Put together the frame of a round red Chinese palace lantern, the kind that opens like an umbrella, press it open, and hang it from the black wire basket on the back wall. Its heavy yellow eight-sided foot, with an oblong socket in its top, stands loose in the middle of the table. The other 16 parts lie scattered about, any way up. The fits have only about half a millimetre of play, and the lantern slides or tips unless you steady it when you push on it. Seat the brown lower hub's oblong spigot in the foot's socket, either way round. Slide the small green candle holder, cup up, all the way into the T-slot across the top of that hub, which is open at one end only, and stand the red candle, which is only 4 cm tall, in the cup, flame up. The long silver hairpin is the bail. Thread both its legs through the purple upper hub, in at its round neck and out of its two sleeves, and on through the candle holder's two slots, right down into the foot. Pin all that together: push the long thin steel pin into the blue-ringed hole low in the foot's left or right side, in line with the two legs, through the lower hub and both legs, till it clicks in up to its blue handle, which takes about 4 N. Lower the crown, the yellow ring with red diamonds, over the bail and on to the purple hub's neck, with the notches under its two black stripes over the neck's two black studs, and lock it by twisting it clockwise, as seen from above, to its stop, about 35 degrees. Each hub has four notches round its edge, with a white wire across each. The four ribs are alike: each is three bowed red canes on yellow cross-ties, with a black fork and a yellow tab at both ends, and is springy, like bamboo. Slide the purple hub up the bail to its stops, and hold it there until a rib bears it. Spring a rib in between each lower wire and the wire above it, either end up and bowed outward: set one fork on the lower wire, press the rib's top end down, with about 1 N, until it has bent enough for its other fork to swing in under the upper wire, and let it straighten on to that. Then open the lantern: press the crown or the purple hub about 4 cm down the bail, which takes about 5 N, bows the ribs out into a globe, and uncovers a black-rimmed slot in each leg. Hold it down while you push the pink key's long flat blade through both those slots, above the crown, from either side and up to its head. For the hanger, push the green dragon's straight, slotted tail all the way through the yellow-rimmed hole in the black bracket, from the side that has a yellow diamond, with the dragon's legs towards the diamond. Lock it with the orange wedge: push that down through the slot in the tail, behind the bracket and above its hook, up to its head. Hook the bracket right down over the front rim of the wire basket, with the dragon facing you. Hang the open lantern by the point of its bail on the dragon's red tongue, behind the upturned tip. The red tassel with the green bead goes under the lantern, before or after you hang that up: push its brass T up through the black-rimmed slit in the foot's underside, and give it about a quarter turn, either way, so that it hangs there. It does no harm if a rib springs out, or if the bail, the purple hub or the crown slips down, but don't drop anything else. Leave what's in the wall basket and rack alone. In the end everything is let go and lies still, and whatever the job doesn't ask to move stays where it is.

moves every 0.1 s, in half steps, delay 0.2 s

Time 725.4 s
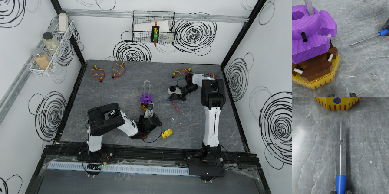C557 R544732400427566483479502598011 L512723372522542588597500476016

R475486496
R478488495
R479486498502500505490
R481484497501500507490
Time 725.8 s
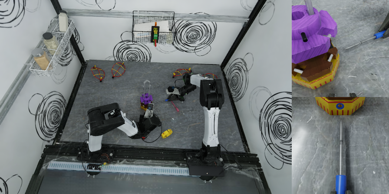C557 R542732399427566482478501597011 L512723372522542588597500476016

R485484499502500505490
R487482500502502505490
R487484500502502505490
R487484500502502505490
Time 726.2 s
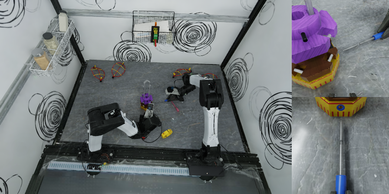C557 R541732399427566482477501597011 L512723372522542588597500476016

R489482499502500505490
R493482501
R496482503
R498484504
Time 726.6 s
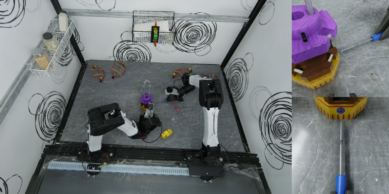C557 R540732399426564482478502597011 L512723372522542588597500476016

R499488502
R499492502
hold
hold
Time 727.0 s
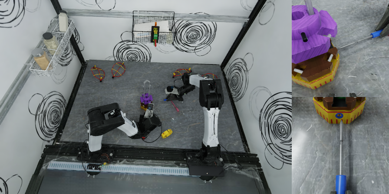C557 R539730399425564483478500598011 L512723372522542588597500476016

hold
R496504498
R493506496502498501490
R489506494
R488504494
R492502498
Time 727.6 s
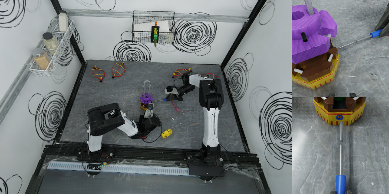C557 R538731398425564482477500597011 L512723372522542588597500476016

R496498503
R500498504
R500498504
hold
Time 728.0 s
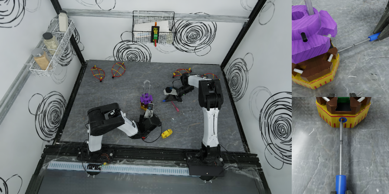C557 R537731398425564482477500597011 L512723372522542588597500476016

hold
hold
hold
hold
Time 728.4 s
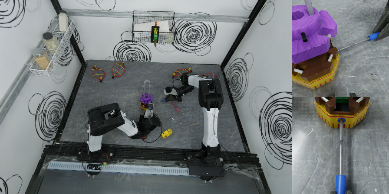C557 R537731398425564483477499597011 L512723372522542588597500476016

hold
R498500499497500501490
R496500498
R494500499
R489502499
R486502497
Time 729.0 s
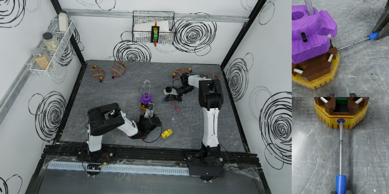C557 R537731398425564483477499597011 L512723372522542588597500476016

R484502496
R487502495
R490500497
R496500500
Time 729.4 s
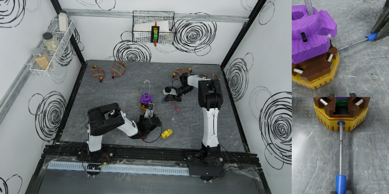C557 R535731397425563482477500597011 L512723372522542588597500476016

hold
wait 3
L474492498500514500500
L449488494503530499500
L437482495504542497500
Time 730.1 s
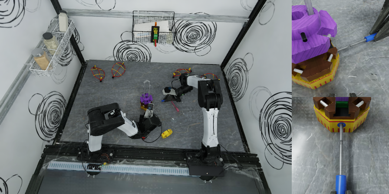C557 R535731397425563482477500597011 L511723372523543588597501475016

L453470503507550490500
L478466507509556487500
L490468506511562488500
L496470507513566489500
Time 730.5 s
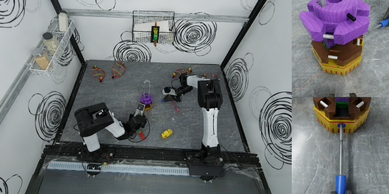C557 R535731397425563482477500597011 L496724372535545582591502460016

L501472507514568487500
L505472507515570488500
L507478504514572489500
L507490499514574491500
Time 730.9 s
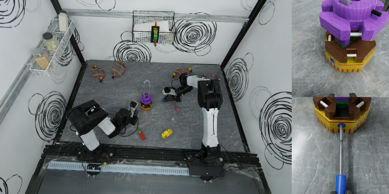C557 R535731397425563482477500597011 L488724376554543572581499441016

L506498497513576493500
L513498505513576493500
L515496510514576491500
L516510513510576494500
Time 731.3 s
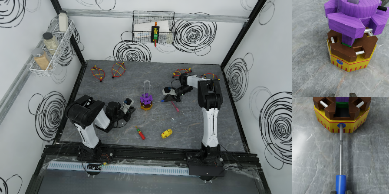C557 R535731397425563482477500597011 L484724381572540557563498422016

L514526512505574496500
L529534504500564496500
L545536496497556494500
L537528481495540493500
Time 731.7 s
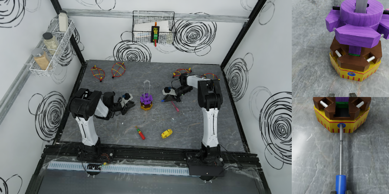C557 R535731397425563482477500597011 L485726390586536537538503408016

L538520479495526493500
L541512478497518494500
L537508485498514495500
R496500500 L523502494498510495500
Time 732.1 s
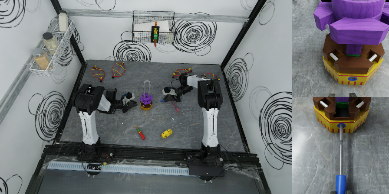C557 R535731397425563482477500597011 L490730389590537525526501403016

R492500503501500498490 L511496501501506494500
R486500502 L508498502500504496500
R479498501 L507498499498504495500
R480500499 L507498499498504495500
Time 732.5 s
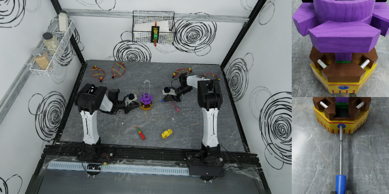C557 R534731397425564482477500597011 L492730388590536523524501403016

R482498500 L506498497498504495500
R490498502 L506498497500504496500
R493498501 L505498496
R494500499 L504498497
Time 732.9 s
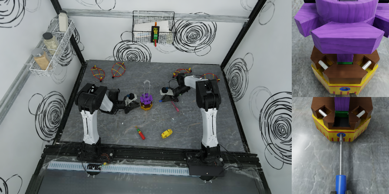C557 R531731397425564481476501597011 L492730389591535522523500403016

R490500497
R488500496
R493500496
hold
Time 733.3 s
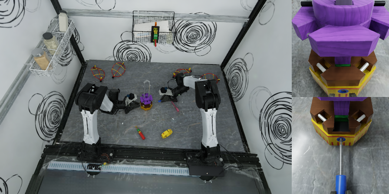C557 R529731396425564481476501597011 L493730388592534521522500403016

hold
R505500498
R505500498
R504500500
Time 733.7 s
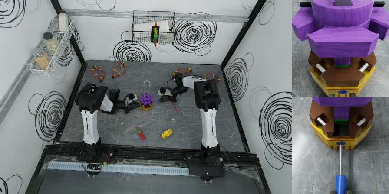C557 R528731396425564481476501597011 L493730388592534521522500403016

R504500500
R504500500
hold
hold
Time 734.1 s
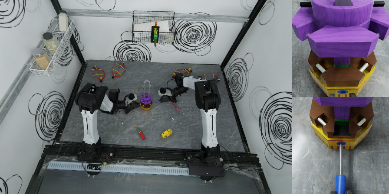C557 R528731396425564482477500597011 L493730388592534521522500403016

R496500500
R488502501
R479500501
R473500500
R469500500
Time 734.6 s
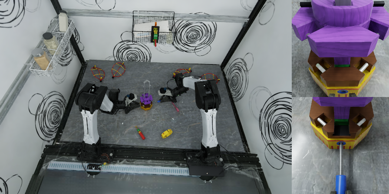C557 R528731396425564482477501597011 L493730388592534521522500403016

R469500500
R468500497
R466500496
R460502495
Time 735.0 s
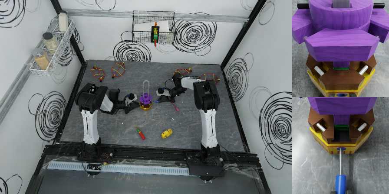C557 R525731395426564482478502598011 L493730388592534521522500403016

R456502493
R456502493
R456502493503496504490
R461502493
